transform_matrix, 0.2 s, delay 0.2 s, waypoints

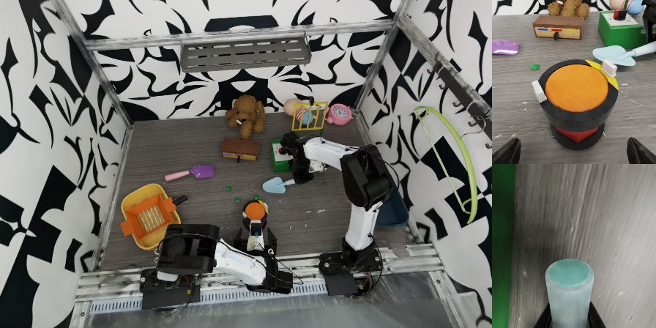R 324 -186 49, 7 -11 -99, -98 -21 -5, 23. L 108 14 95, 93 -6 -36, -7 -100 -2, 85. Camera -181 50 940, 56 -3 -83, -8 -100 -2
right matrix: 0.202 -0.977 0.074 0.324 -0.972 -0.209 -0.109 -0.186 0.122 -0.049 -0.991 0.049; gripper: 0.023
left matrix: 0.358 -0.073 0.931 0.108 -0.040 -0.997 -0.062 0.014 0.933 -0.015 -0.360 0.095; gripper: 0.085

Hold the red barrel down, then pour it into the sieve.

right matrix: 0.199 -0.979 0.049 0.324 -0.969 -0.204 -0.136 -0.188 0.143 -0.020 -0.989 0.030; gripper: 0.000
left matrix: 0.272 -0.098 0.957 0.108 -0.025 -0.995 -0.095 0.015 0.962 0.002 -0.273 0.073
